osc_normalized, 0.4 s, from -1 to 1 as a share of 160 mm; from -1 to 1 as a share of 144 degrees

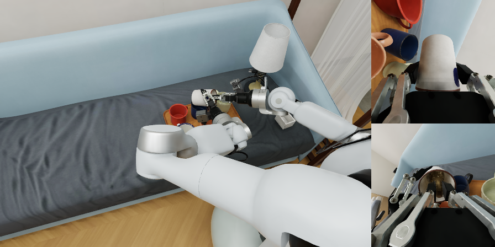R 592 105 206, 60 72 -37, 42 -67 -61, 18. L 612 127 193, 95 0 -31, 30 23 93, 75. Camera 12 406 974, 52 -17 -84, -31 -95 0

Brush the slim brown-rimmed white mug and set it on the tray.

[-0.007, 0.002, -0.004, -0.140, -0.166, 0.082, 1.00, -0.001, 0.003, 0.002, 0.000, 0.000, 0.000, 0.31]
